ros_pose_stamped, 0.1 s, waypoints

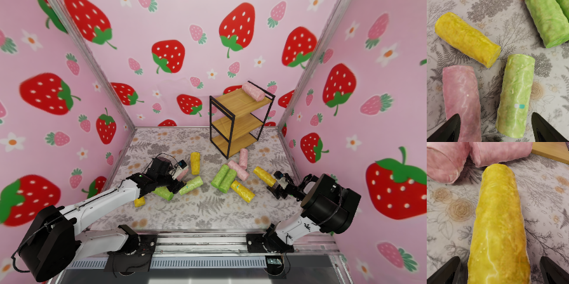R 280 -401 28, 63 46 -62, 69 -70 18, 85. L 273 120 103, 42 -41 -81, -75 -66 -6, 80. Camera -52 -56 799, 64 0 -77, -1 -100 0
right_pose: {position: {x: 0.2801, y: -0.4011, z: 0.0277}, orientation: {x: -0.818, y: -0.377, z: -0.427, w: 0.086}}
right_gripper: {position: 0.0853}
left_pose: {position: {x: 0.2730, y: 0.1202, z: 0.1033}, orientation: {x: 0.863, y: -0.400, z: 0.293, w: 0.101}}
left_gripper: {position: 0.0802}

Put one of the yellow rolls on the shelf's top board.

right_pose: {position: {x: 0.2802, y: -0.3911, z: 0.0257}, orientation: {x: -0.813, y: -0.368, z: -0.439, w: 0.108}}
right_gripper: {position: 0.0164}
left_pose: {position: {x: 0.2428, y: 0.0985, z: 0.0933}, orientation: {x: 0.841, y: -0.480, z: 0.217, w: 0.124}}
left_gripper: {position: 0.0800}
